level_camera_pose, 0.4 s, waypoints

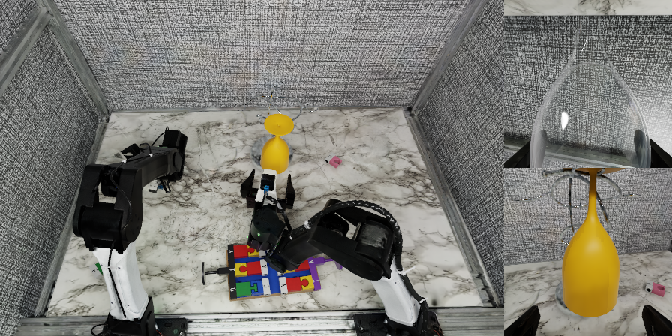R 50 705 455, 18 -4 98, 98 0 -18, 93. L -384 707 484, -98 17 14, -13 5 -99, 80. Camera 844, 0 82 57, 100 0 0
R513676364518496598598500482093 L404677371402517514487505401080

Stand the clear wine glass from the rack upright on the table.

R513676364518496598598500482094 L404679370401511513487500401069
